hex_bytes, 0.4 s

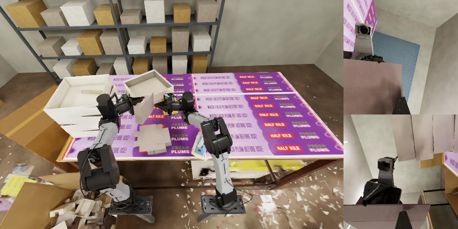R -102 591 575, -100 -7 1, -7 98 -16, 0. L -163 511 550, 83 -2 55, -19 -95 25, 1. Camera 860, -2 76 65, 100 2 0

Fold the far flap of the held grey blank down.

8067FE7FA800800800FFF800800800800800800FFF
